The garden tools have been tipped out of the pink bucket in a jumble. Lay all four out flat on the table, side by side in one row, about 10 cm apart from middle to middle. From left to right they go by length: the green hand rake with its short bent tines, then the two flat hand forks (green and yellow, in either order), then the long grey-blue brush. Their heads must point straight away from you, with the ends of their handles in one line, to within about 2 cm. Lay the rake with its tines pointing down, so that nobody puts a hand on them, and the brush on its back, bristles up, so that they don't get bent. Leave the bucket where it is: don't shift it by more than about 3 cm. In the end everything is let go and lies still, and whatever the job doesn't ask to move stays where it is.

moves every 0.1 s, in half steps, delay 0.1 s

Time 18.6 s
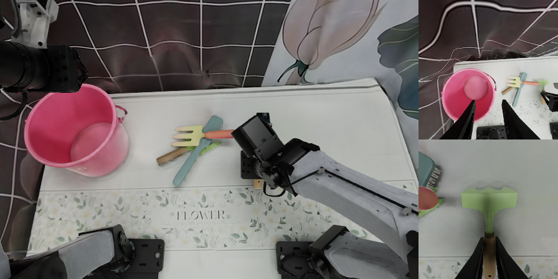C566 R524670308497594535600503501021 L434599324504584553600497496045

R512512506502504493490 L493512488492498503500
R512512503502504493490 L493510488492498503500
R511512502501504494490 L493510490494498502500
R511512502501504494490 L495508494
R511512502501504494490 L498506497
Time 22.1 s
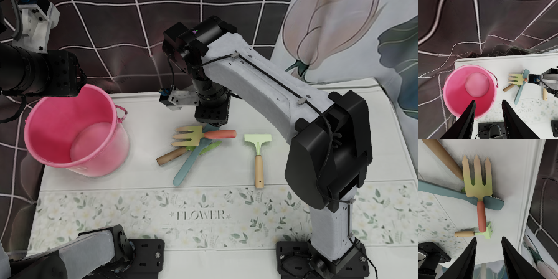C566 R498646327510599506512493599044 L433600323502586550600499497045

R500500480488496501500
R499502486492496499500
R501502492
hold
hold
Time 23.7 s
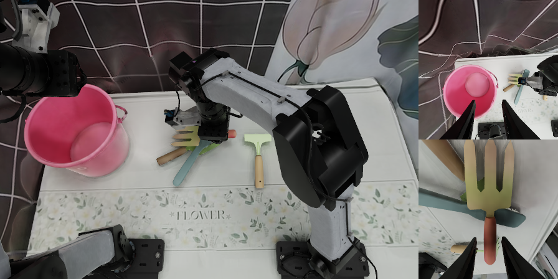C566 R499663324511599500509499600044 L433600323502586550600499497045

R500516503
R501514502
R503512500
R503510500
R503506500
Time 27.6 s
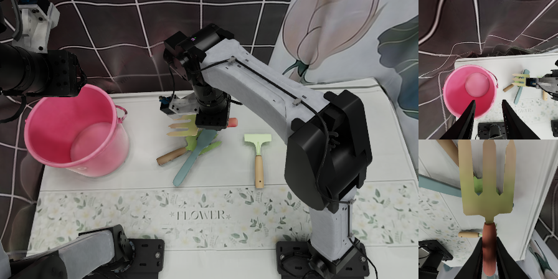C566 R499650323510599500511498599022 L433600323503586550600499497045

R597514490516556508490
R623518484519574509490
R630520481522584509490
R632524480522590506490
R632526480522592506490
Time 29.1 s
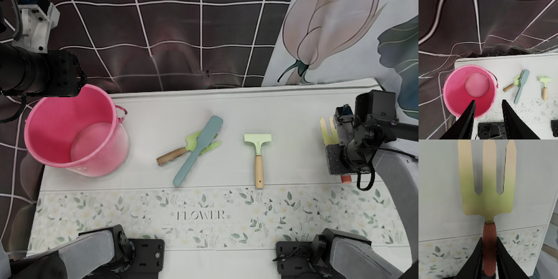C566 R574664304516597516599483503022 L433600323503586550600499497045

R508558507502502499490
R506544501500502500490
R505528504
R504522502
R503522500
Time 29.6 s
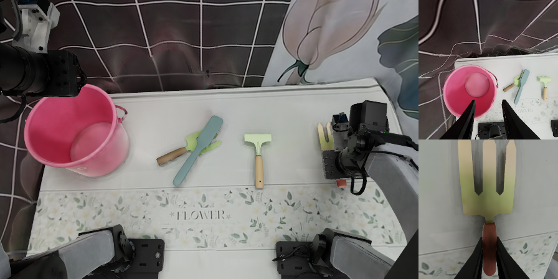C566 R574671304516597516599483502022 L433600323503586550600499497045

R502522499
R503522498
R502522496
R502518496
R500508500
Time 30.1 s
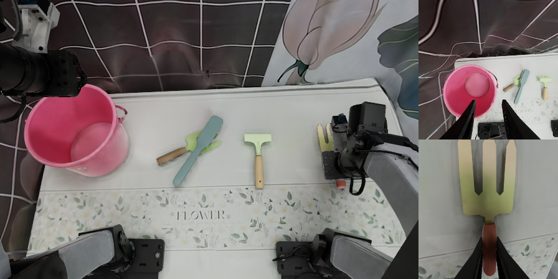C566 R575673304516598515599483502022 L433600323503586550600499497045

R501502504
hold
hold
hold
hold
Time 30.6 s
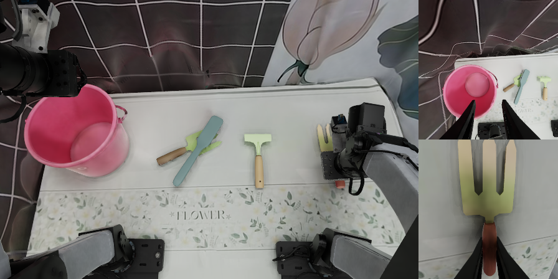C566 R575674305516597515599483502022 L433600323503586550600499497045

R500500497499500498524 L515516494496504498500
R499500496497500500524 L530530487493508498500
R495484484493500500521 L557558476488514497500
R493470470487500502500 L577568466485518496500
R493432468486498505500 L589580459483520500500
R495394476492496506500 L591586458482520503500
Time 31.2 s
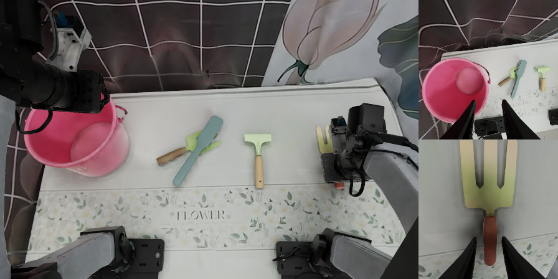C566 R574672302516598511599484502044 L443612318509591540599495488045

R505360496511488514500 L592594459482520506500
R511344502522480526500 L592594459483520507500
R531344502530480530500 L593594461486520511500
R542346506534482529500 L595594460487522512500
R545366504531486525500 L583586464488520514500
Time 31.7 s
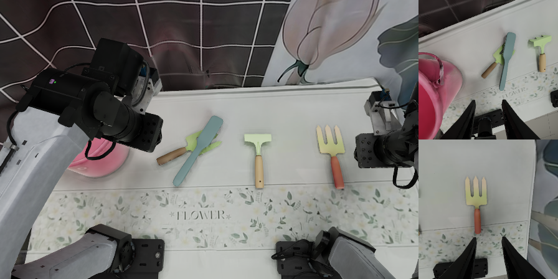C566 R583644306509596527600491499044 L465633307513597521594495466045

R544384505526488518500 L572582467488518514500
R529416506518490514500 L548562474491512514500
R523436508512492509500 L531546477492510513500
R504462505508492507500 L513522488497504510500
R492478503505492506500 L501510494500500507500
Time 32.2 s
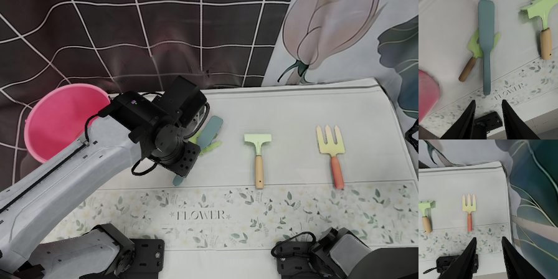C566 R596624308505591541600496497044 L478647300509599510588497452045

R484490499503494508500 L493504498502498506500
R486490501502494506500 L492504496499498506500
R488490501504496505500 L491504494499498506500
R490490503502496503500 L491502494499498506500
R492490503 L492502496
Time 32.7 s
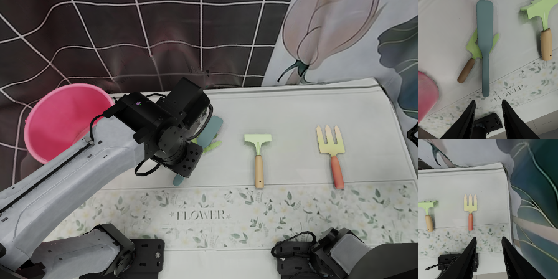C566 R596623307502591541600498499044 L479648300509599511588498453045

R494492502 L495502496
R496496501 L498502497
L498502497
hold
hold
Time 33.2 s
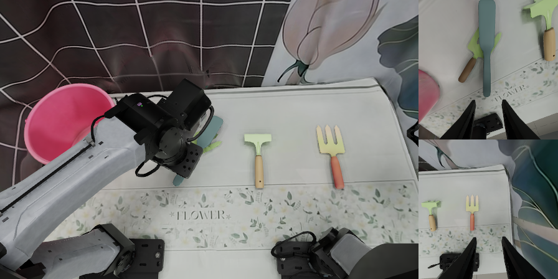C566 R595622308501591542600499500044 L479648300507599511588499453045

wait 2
L506518511505502496500
L512536523510504493500
L513562525511504492500
L515576527511504492500
L510574520508504494500
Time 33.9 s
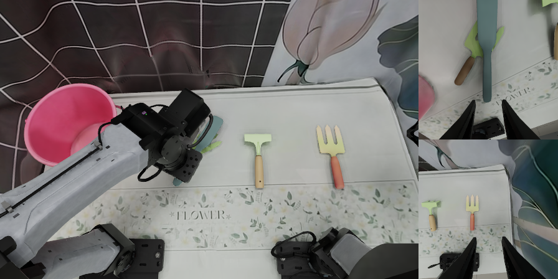C566 R595622308501591542600499500044 L478655299507599511588499453045

L506564515505502496500
L506540515505502496500
L505524514
L506510515505502496500
L506504515
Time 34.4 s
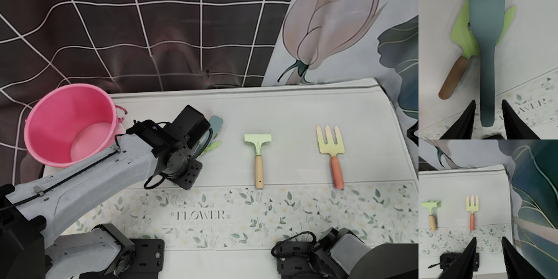C566 R595622308501591542600499500044 L477667299506599510588499452045

L505500514
L504500512
L504498512
L504498512
L504498509
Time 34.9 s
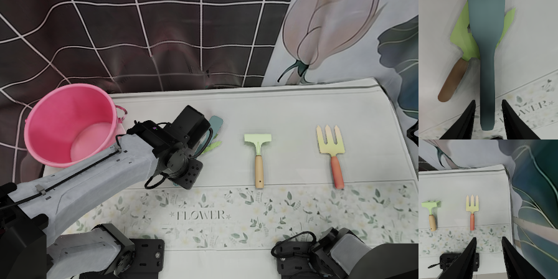C566 R595622308501591542600499500044 L477667299506599510588499452045

L503498508
L504498505
L502498503
L502498503
hold
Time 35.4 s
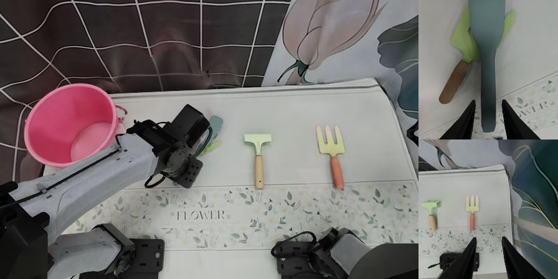C566 R595622308501591542600499500044 L477667300507599511587500451045

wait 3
L503498500502500499460
L503498500502500499460
L496482491497500502477
L489468481492500506483
L493440488495500504483
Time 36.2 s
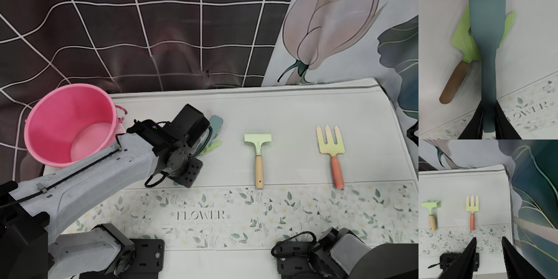C566 R595622308501591542600499500044 L477667300506599511587500451018

L497420492498500501484
L499426498503500498490
L501442502505500496490
L497472492
L494488489
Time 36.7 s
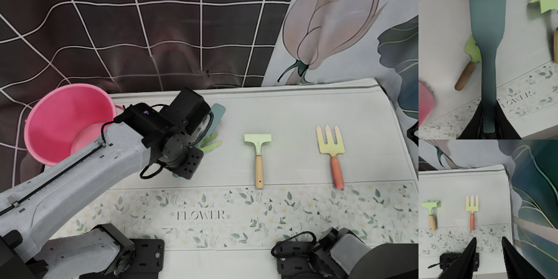C566 R595622307501591542600499500044 L479655302508599513587499451018

L494492492
L496492495
L499492496
L500492497
L500492500
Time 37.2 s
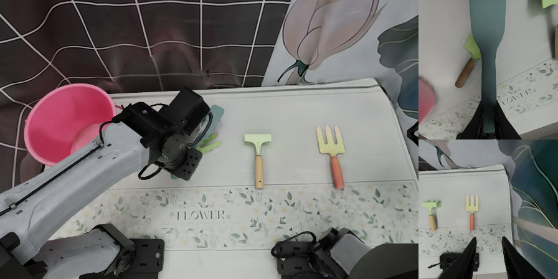C566 R595622307501591542600499500044 L478654301507599511587499451018

L500496500
hold
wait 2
R489498516516514511500 L523494508500488483490
R480496530529528523500 L546486516501476464490
R455498540544542542500 L569474526499460441490
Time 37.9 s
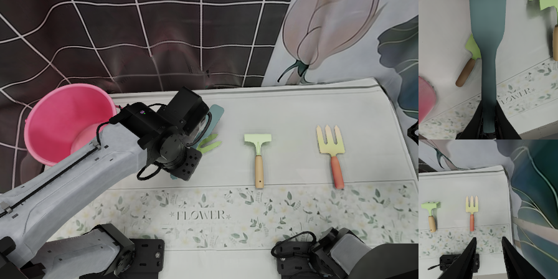C566 R595622308501590544600500497044 L479653300509599512588497453018

R434498546554550560500 L587466537499450424490
R418498548556550576500 L596460543493448410490
R412496550556546586500 L601458540487450405490
R408496551552536594500 L603454538479458401490
R407496549547530597500 L604444540480466398490
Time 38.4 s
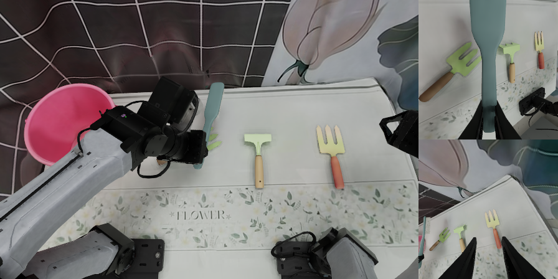C566 R583625313489573568588539472044 L492647306547586518588456481018

R408494548538520601500 L605436542476476396490
R409490545533512605500 L604428540473484396490
R410486544526500605500 L603422538468498397490
R410486539519492603500 L601424532466508401490
R409484535512482598500 L596434526461522410490
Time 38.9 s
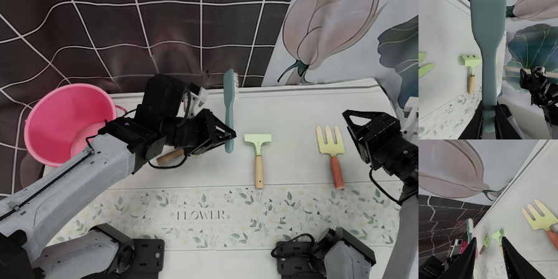C566 R565630320462545581543586473044 L508640313584551517551414508018

R408486531506474592500 L591438519459532418490
R418498523495472581500 L585452517464538435490
R427506516490470567500 L575458514469538448490
R446508508490476547500 L561458515484532462490
R457512502489480533500 L550464510494528472490
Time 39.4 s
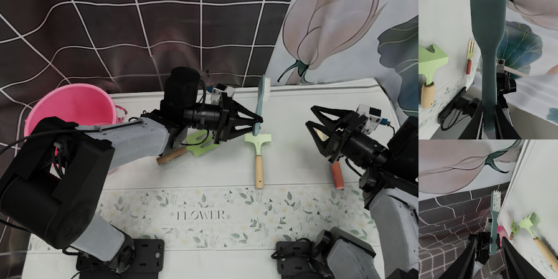C566 R548636325434522572496595468044 L524638321598518497518408534018

R474502499496488518500 L529474499501520482490
R485498496502492509500 L515486494503514488490
R491498494504496505500 L506494488504510492490
R491500492502496503500 L504498489504508495490
R491504492 L506502491504506495490
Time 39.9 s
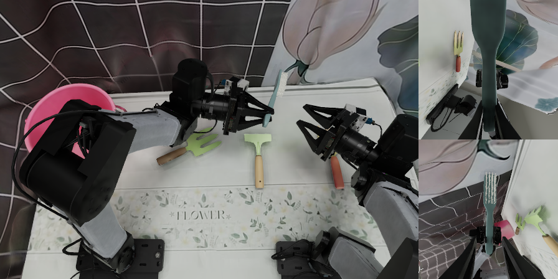C566 R545637326429517568488593464044 L528634322599510490513407536018

R491504492 L506504491505506496490
R492504493 L504504492505506496490
R496502495 L501504494
hold
hold
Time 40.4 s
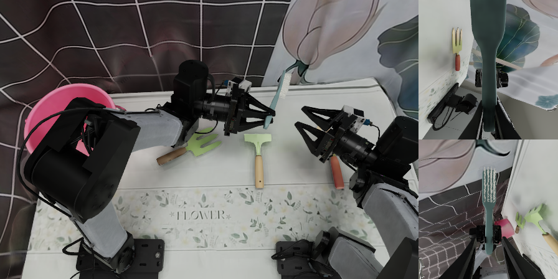C566 R544637325427516567488593464044 L529634321599508487512407534018

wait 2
L500504500
L500504500
R496496518503506498500 L500504500
R493492535505512496500
R481494549505516496500
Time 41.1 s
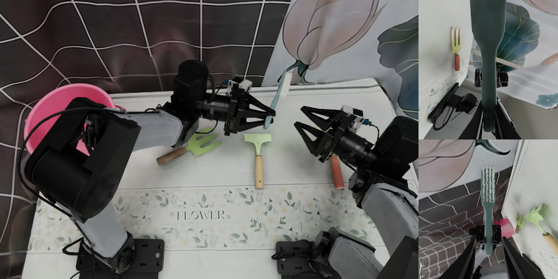C566 R543637325427516567488593465044 L529634321599508486512406533018

R476494558506518498500
R466500558504514499500
R461504559503510500500
R470502547503508500500
R479494538503506500500
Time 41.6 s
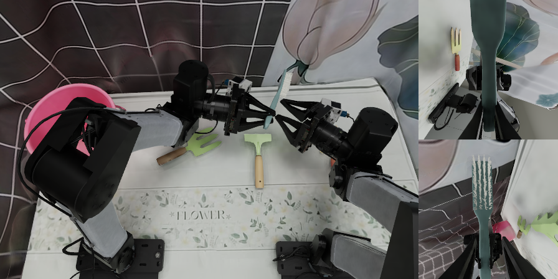C566 R533641332427518566489592462044 L529634322599508487512406533018

R493482530506506498500
R499480526506506498500 L501496494
R507480522506508498500 L499496496
R507482520504506499500 L497496500
R506482518506506501500 L497496500
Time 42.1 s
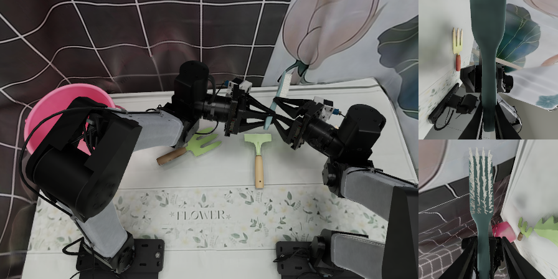C566 R531642334427519566489592461044 L529635321599508487512407534018

R506482518506506501500 L498496501
R505484516504504499500
R504490512
R502496506
hold
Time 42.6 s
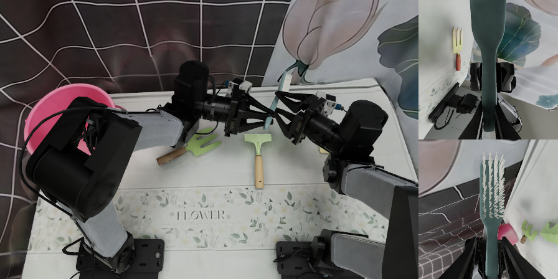C566 R532640337428517568488593464044 L529635321599508486512407534018

R499504498
R499504498
R499504498
R500504497
R500504497
R500504497
R500504497
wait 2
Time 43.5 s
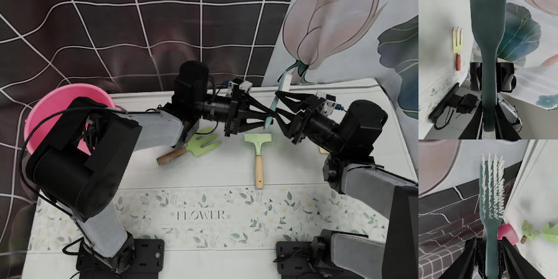C566 R531640337429517568488592464044 L529635321599508486512407534018

R500502500500500500460
R500502500500500500460
R500500500502502499476
R500498500503502500484
R500498500503500500484
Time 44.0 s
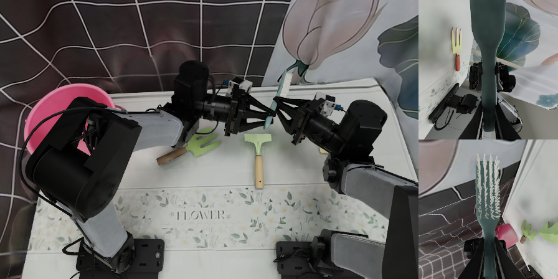C566 R531640336428518568488592463016 L529635321599508487512406533018

R500498500503500500484
L499500498498500501527
L499500498498500501527
L476506501497500502522
L451514504496500505500
R517510480496500495490 L415540503513488520500
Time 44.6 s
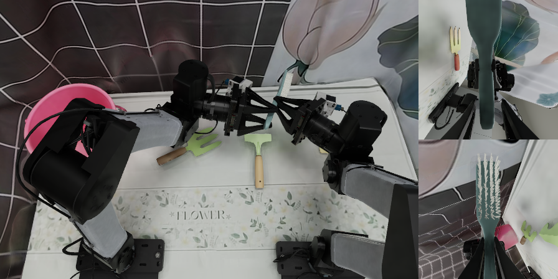C566 R532640337429517568488592464016 L528634321599508486512406532043

R533524461493500488490 L390562499531476535500
R562538446500504460490 L383572487548472554500
R583546441512506436490 L389584480557472570500
R597554446513506413490 L397588479556482583500
R602562450509506401490 L398592473552490591500
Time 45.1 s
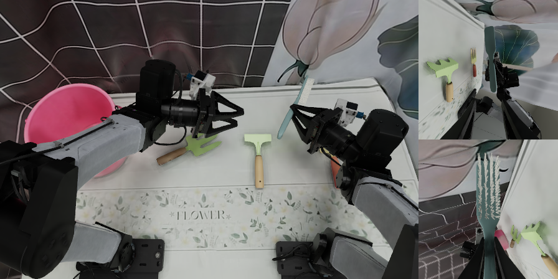C566 R544643331439527575504595469016 L509636321596529507528404507044

R601560455499500394490 L401590474545504598500
R603542461497496388490 L402576475542514601500
R601532465490484388490 L406560480538528601500
R600530461482478389490 L408550476534538599500
R598530458473466393490 L410546472525550598500
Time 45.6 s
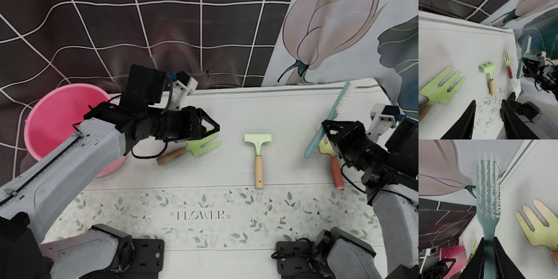C566 R565650326470555578558575470016 L494644319570568521571434475044

R597532456464460397490 L409544468517558597500
R600532456455450406490 L410542469509566596500
R601530455452442411490 L409546468500570594500
R606536462450442425490 L409546468489576590500
R607544466451442437490 L407542469485578583500
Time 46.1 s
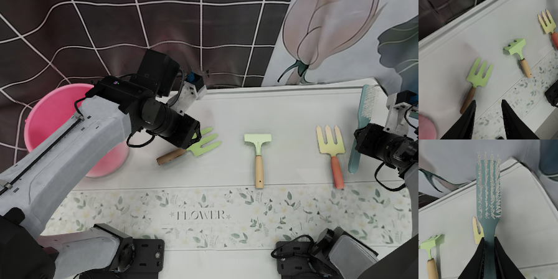C566 R587655322495579560595522478016 L482647317534593515577481439044

R583560478462454459490 L417536475481570571500
R563570488473468473490 L424532474480560560500
R527566490483478487490 L439528475479542545500
R511556494491486494490 L453524480481528534500
R497540490494492499490 L467516485485516523500
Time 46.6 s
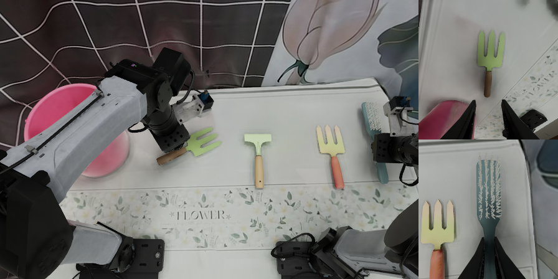C566 R600669320503590543600498497016 L472652315505600504553501415044

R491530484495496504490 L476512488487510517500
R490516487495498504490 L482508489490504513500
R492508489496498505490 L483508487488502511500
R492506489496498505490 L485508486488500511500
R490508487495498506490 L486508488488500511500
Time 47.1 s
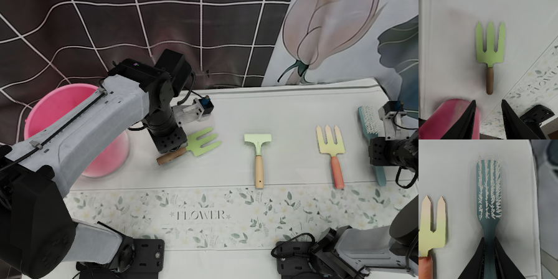C566 R601673319504591542600496499016 L470653315501600502548502412044

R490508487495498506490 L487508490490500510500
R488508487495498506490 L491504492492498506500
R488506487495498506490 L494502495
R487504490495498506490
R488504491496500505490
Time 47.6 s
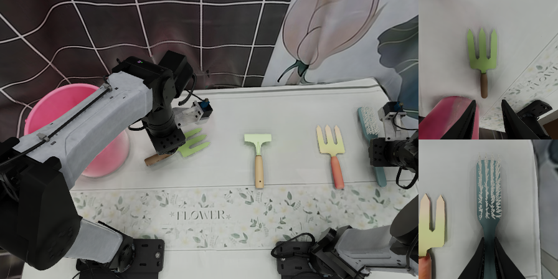C566 R600674319503591541600497500016 L469654313496600497548499412044

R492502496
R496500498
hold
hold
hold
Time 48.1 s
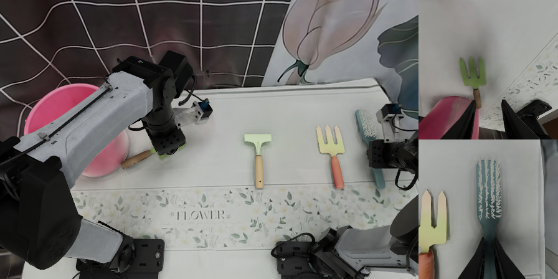C566 R600674318502592540600498500016 L468654313496600497548499412044

hold
R498498501501500502529 L490482500505488496500
R500498500501500502529 L479464498507474492500
R491486492496500505524 L458432501514454485500
R484472482490500507500 L445402503520440480500
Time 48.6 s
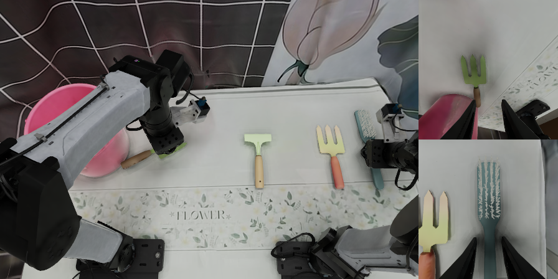C566 R599674318501592540600499500044 L466652313497600497553499415044

R480434483490502510500 L437380509529430476500
R481394491494506509500 L436374510531428475500
R444386509502522516500 L433376510530426473500
R399404515502538526500 L431378511531426472500
R348448510495544541492 L431378514533428473500
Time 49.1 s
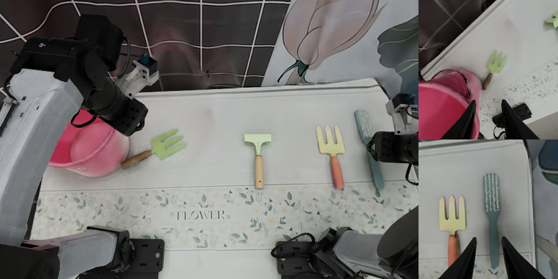C566 R595661317498592539600505495044 L451629318506598520586505448044

R332476505488548548492 L432376516535432474500
R330498496479552553495 L439386515536442478500
R332504492474554552500 L445396516534448482500
R336502497468554548500 L463422510528464487500
R340498499464554546500 L472438509523474491500
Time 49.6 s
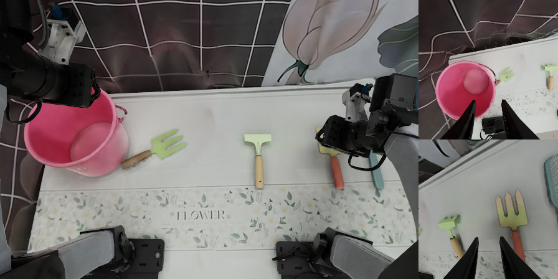C566 R560656319479592533592530476037 L436606322504590543599501488044

R341498500459556543500 L486466505514486492500
R345498505454556539500 L495480504511492494500
R343492514453554530500 L501488504508498497500
R343486516452552526500 L501488504508498497500
R342488515449550515500 L501488504508500497500
